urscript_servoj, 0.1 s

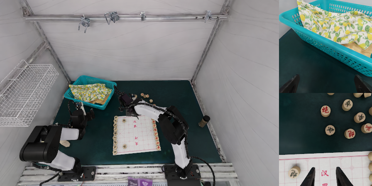R joints 44 115 85 -40 19 37, 365 -22 77, 46 -1 -89, 5 -100 3, 35. L joints -1 89 21 43 -13 -7, 376 330 79, 88 21 -42, 24 -97 1, 93. Camera -127 -52 872, 64 -1 -77, -2 -100 0
servoj([0.7643, 2.0004, 1.4904, -0.7054, 0.3346, 0.6522]) # right
rq_move(160) # right
servoj([-0.0223, 1.5461, 0.3587, 0.7444, -0.2321, -0.1171]) # left
rq_move(0) # left

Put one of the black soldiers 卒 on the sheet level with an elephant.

servoj([0.6755, 2.0543, 1.5739, -0.6518, 0.2042, 0.4676]) # right
rq_move(161) # right
